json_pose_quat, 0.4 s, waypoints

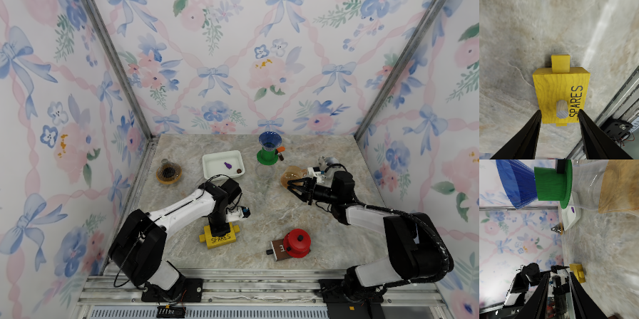R 332 -120 157, 41 89 -20, -10 -17 -98, 30. L 196 153 69, -1 -2 -100, -96 -27 2, 53. Camera -120 83 879, 63 0 -78, 0 -100 1
{"right": {"position": [0.332, -0.120, 0.157], "rotation": [0.620, -0.753, 0.173, -0.133], "gripper": 0.030}, "left": {"position": [0.196, 0.153, 0.069], "rotation": [0.010, 0.797, -0.603, 0.000], "gripper": 0.053}}

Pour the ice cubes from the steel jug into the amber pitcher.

{"right": {"rotation": [0.620, -0.754, 0.174, -0.132]}, "left": {"position": [0.195, 0.154, 0.081], "rotation": [0.002, 0.797, -0.603, 0.006], "gripper": 0.000}}
